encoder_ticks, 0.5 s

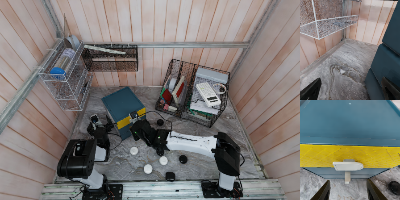R joints 65 108 82 -10 29 16, 295 138 172, 73 44 -53, 54 -84 4, 58. L joints 0 91 13 69 -23 -9, 363 370 110, 91 38 -15, 40 -92 7, 97. Camera -111 66 888, 63 -1 -78, -2 -100 0
2788,3280,2978,1940,2374,2231,58,2043,3084,2196,2834,1791,1950,97

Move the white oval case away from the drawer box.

2783,3210,2994,1636,2287,2264,59,2043,3084,2196,2834,1791,1950,97
